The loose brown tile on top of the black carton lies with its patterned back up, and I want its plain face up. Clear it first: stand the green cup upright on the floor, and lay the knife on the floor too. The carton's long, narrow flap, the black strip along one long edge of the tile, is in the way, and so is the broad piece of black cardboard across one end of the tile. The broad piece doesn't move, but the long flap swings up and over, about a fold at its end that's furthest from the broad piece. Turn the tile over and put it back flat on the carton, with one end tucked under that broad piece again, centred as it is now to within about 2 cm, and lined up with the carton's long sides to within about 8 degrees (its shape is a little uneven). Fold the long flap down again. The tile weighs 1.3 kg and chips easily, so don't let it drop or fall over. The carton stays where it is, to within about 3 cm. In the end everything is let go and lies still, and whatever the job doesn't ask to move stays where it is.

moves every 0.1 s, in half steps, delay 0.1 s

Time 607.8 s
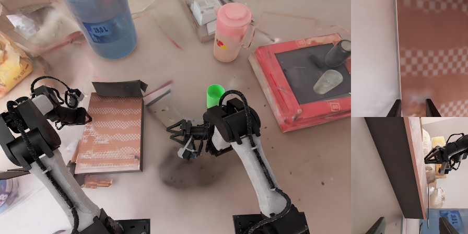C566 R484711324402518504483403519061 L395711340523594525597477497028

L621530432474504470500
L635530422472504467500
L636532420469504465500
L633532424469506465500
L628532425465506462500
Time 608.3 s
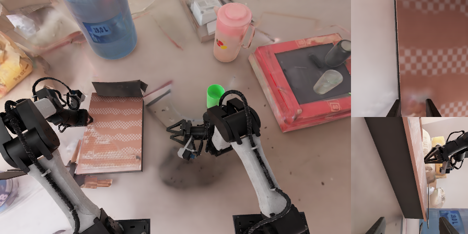C566 R484711324402518504483403519061 L397711340519594529598481497028

L626534425465506462500
L626532425465506462500
L627534423465506462500
L624532424465506462500
L624532426465506462500
L624532426465506462500
L627532423465506462500
L627534423465506462500
L626532425465506462500
L624532426465506462500
L500500500500500500500
L500500500
L507502497
L507502497
L522504492497502493500
L539508490495504487500
L554510485494506482500
L570512480491508476500
L583512475490508471500
L596514471489510467500
L605514469487510465500
L612514464488510463500
L619514460488510463500
L626514457488510463500
L639514450486510462500
L638514450484510462500
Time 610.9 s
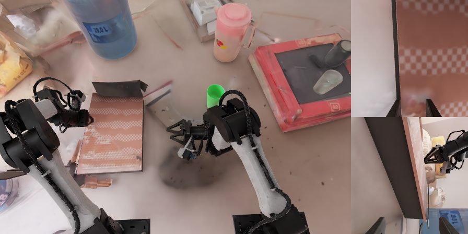C566 R484711324402518504483403519061 L398711340518593531598483496028

L636514449482512459500
L641514442480510459500
L635514443480508459500
L644514437478508459500
L640514438476508458500
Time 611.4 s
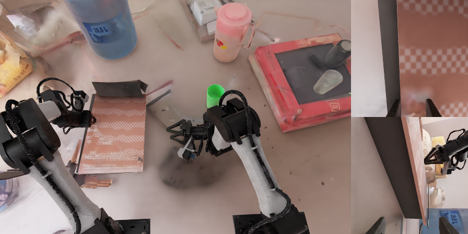C566 R484711324402518504483403519061 L401711340518593533598483494028

L632514436476506458500
L637514431476506458500
L633514432476506460500
L642512428476506460500
L636514429474506460500
